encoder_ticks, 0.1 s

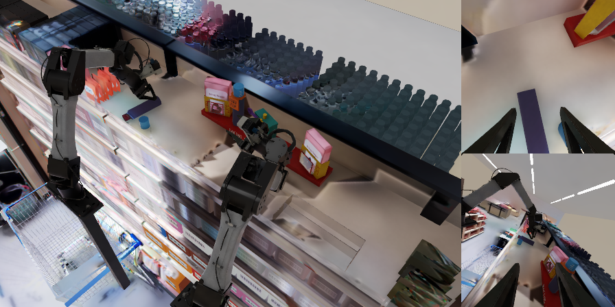R joints 13 129 73 86 -76 3, 423 -34 246, -2 99 12, 90 -4 44, 55. L joints 25 123 91 -36 26 40, 471 438 87, 49 -26 -83, -36 -93 8, 66. Camera -190 -532 1023, 50 42 -75, 64 -77 0
2198,3513,2882,3026,1185,2086,55,2331,3442,3080,1634,2347,2498,66

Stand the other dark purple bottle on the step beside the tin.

2198,3513,2882,3026,1185,2086,55,2344,3363,2983,1678,2272,2431,66
